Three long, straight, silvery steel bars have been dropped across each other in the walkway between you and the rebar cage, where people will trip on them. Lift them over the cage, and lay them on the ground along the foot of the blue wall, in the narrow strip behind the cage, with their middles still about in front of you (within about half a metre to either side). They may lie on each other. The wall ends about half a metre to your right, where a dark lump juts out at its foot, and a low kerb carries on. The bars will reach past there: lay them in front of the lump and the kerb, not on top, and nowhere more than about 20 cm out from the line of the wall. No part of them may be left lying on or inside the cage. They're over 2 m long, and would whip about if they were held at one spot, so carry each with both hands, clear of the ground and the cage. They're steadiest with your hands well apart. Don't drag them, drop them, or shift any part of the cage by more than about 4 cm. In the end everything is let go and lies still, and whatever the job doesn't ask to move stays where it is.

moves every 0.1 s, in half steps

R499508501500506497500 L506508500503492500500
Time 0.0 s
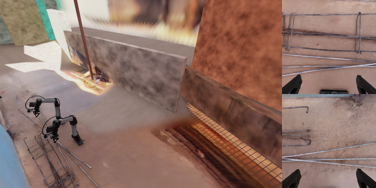C533 R087865653468588465426500567093 L221864535470589465424500565094

R494514503501512496500 L511514500506486500500
R490536507502528487490 L530534499513466502488
R483554511502544482490 L542548498515448505488
R477568514503556477487 L557556495518432505484
R474570514503562477493 L557554493515426505490
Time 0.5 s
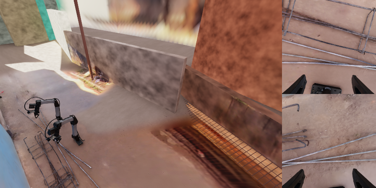C533 R086872654470591471437504577081 L227873536477593470413495549078

R471568514502564479489 L555552488514424506485
R473566515502566479492 L557554487514422506490
R473568515502566479488 L557556487515422505486
R473570515503566477492 L557558487515422505491
R474574519503568477490 L557562490515422505487
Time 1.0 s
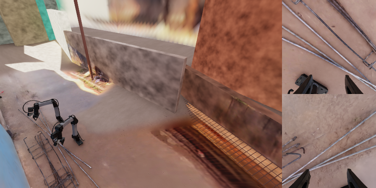C533 R082887656477596484473509596061 L239887536491597476400490499054

R473576521505568479494 L557566490515422505491
R476580521505568479490 L557570490517422503488
R476584521505568479493 L557574490517422503492
R477594522506568477492 L557586490518422502490
R478600521506566477495 L555596491518424502494
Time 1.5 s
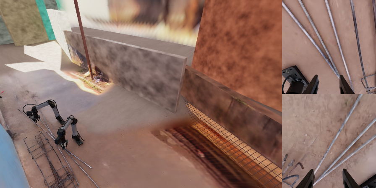C533 R078904659488599494512507599047 L251902536498599488412492452036

R478612521506566477495 L555610491518424502493
R480622519506566477500 L557618490517424500500
R483612517503558480500 L550610488514432500500
R486598511503552483500 L543594487511442500500
R490566507500538489500 L530564485504458499500
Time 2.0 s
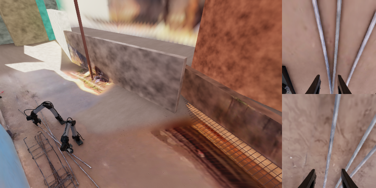C533 R074925662499600500545500589044 L261924536500600502439501421031

R496546504500530492500 L520544489501468499500
R503526506500518494500 L511524495501480499500
R507516507502512493500 L508514500501486499500
R511512509503508492500 L507508504504492499500
R514510512503506492500 L505506509504494499500
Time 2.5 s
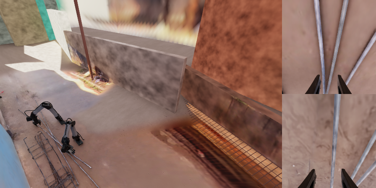C533 R072929661499600498553502585044 L262927534500600500446499416031

R514510512504506493500 L505506511507494499500
R514508512504504493500 L505506511507494499500
R514508512504504493500 L505506511507496499500
R511506509504502493500 L503504509
R511504509504502493500 L503502506
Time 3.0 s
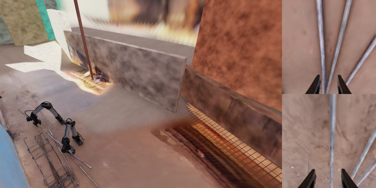C533 R073930662501600499555500584044 L263928534500600501448500414031

R511502506 L503502506
R506500503 L501502504
L500502506
L500500506
hold
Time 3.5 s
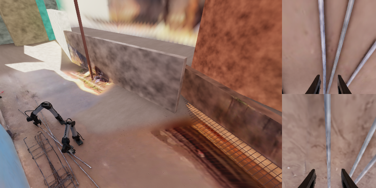C533 R074930663503600500555498584044 L263928535500600502449502414031

hold
hold
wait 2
R497510500 L506518506497502500500
R499522501499498504500 L512534513
R499532501 L513546507
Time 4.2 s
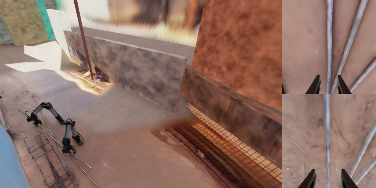C533 R075931663504600501555497584044 L264932539500600506449505414031

R497538500 L510540490490504501500
R490530496 L505534476487506501500
R487524496497498506500 L503528475489506500500
R490520496 L500524477492504500500
R492518497 L500520480492504500500
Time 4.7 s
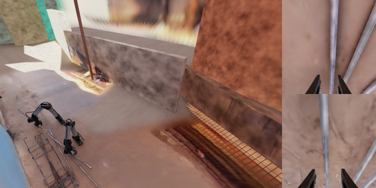C533 R075936663503600500555498584044 L265938539500600504449503414031

R493518498 L500520483493504501500
R493518498 L500520486493504501500
R493518498 L500520486494504500500
R494518497 L499520484494502500500
R496514499 L500514483494502500500
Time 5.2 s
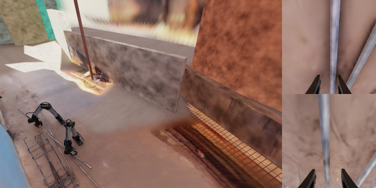C533 R075939663503600500555498584044 L264942539500600504448504414031

R496510499 L500508486494502500500
R496506499 L500504486494502500500
R496506499 L499502487494502500500
R497506500 L500502489
R497504500 L499502490
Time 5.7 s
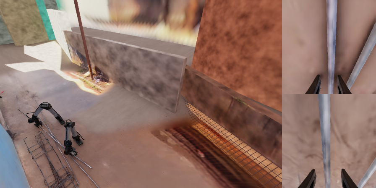C533 R075940663502600500555499584044 L265943538500600503448502414031

R497502500 L500502492
L500500494
hold
hold
hold
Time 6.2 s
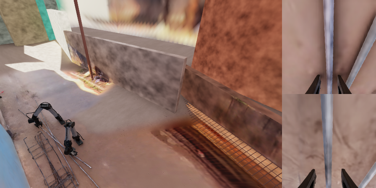C533 R074940663502600500554499584044 L265943538500600502448502415031

R500500500500500500460 L499500499500502500470
R500500500500500500460 L499500499500502500470
R500500500500500500478 L500500500500500500488
R500500500500500500493 L500500500500500500493
R500500500500500500493 L500500500500500500493
R500500500500500500493 L500500500500500500493
R500484500 L500484500
R499468499 L500468500
R499424499497500503493 L499422499497500503493
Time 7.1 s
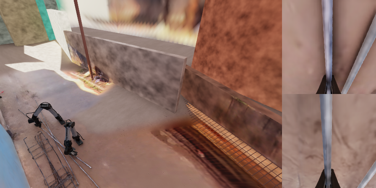C533 R075940663502600500554498584008 L265942538501600502448502415009

R497380497493500504493 L499376496491500505493
R493342493483500511493 L496338493480500511493
R490318493474500519493 L493328496473502518493
R494356500478502518493 L493380498480502517493
R490366501476502518493 L482388490477504519493
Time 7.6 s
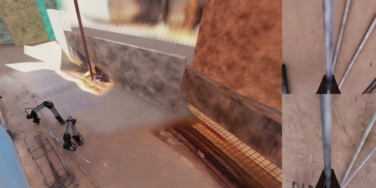C533 R074920662499600491554508584008 L265918537497600493449492415009

R482370493473504521493 L474384478473504521493
R464376477468504525493 L456384460468504522493
R450380462464504529493 L440394444464504523493
R443392458464506529493 L431418434466504522493
R451414467471504525493 L444442445473502518493
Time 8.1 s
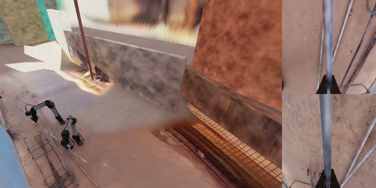C533 R070908659493598480554521581008 L258903532488598481448478417009

R448426461474504525493 L440452438473502518493
R444434451474504525493 L435458429473502518493
R433436442470506526493 L421456415469502519493
R439438445471504525493 L436456425470502518493
R436440442471504525493 L435456424470500518493
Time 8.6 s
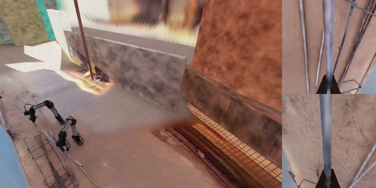C533 R063906656488596474555528578008 L249902524483596476447470420009

R433438439471504525493 L431456419471500519493
R424438432470506526493 L418456406469502519493
R435438438471506525493 L432456418471500519493
R433438436470504526493 L432456418470500521493
R431436434468504528493 L430452415468500522493
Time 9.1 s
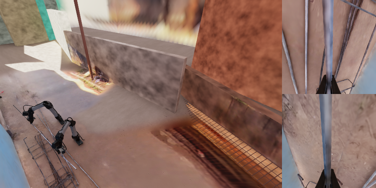C533 R056907651484594469556534575008 L238903514479593471447464423009

R422432428467506529493 L417452405466502522493
R431430434470504529493 L430450415468500522493
R429428432470504529493 L428448414468500522493
R426426429468506531493 L425444411467500523493
R418424423467506532493 L413442401466500525493
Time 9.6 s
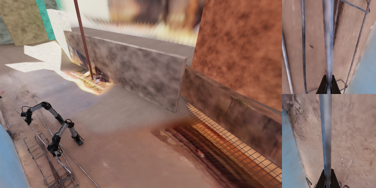C533 R048909645479591464556541572008 L227905504474591466447458427009

R428424434468506531493 L428444414467500523493
R426420432468506531493 L428442414467500523493
R425416431468506531493 L424438412467500523493
R415414423467506532493 L411436399466500525493
R425414433468506531493 L424436412467500523493
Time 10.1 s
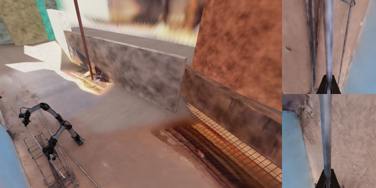C533 R039910638474588460556548568008 L216906494469587462447451431009

R428414434468506531493 L425436414467500523493
R426412432468506531493 L424434412467500523493
R417410425465506533493 L411430399464500526493
R426408432468506533493 L424430412467500526493
R426406432468506533493 L425430414467500526493
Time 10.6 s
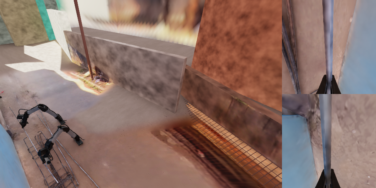C533 R032912632470585456555553564008 L205908484465584458448446434009

R424402429468506533493 L423428411467500526493
R414400422467506535493 L411424399466500528493
R425400433468506533493 L422426414467500526493
R425402436468506533493 L424428415467500526493
R425402436468506533493 L422428414468500528493
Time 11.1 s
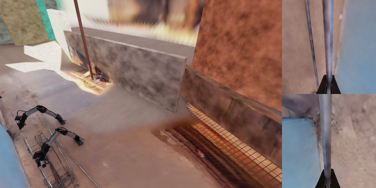C533 R024914625466581453554558561008 L195909475461581455449441438009

R415402426467506535493 L410428401467500529493
R425400436468506533493 L424428415468498528493
R426408438471506533493 L427436418470498526493
R429412438473506532493 L427442418471500525493
R421416429471506533493 L417444408470500526493
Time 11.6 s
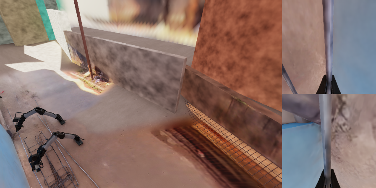C533 R016918619462578450554562557008 L183912464457577453450436442009

R430412439473506532493 L434444422473498524493
R443432449478504526493 L449464441478498518493
R449448455481504524493 L460480450484498515493
R449462452484504521493 L460494450486496514493
R453448457483502522493 L466482455486496514493
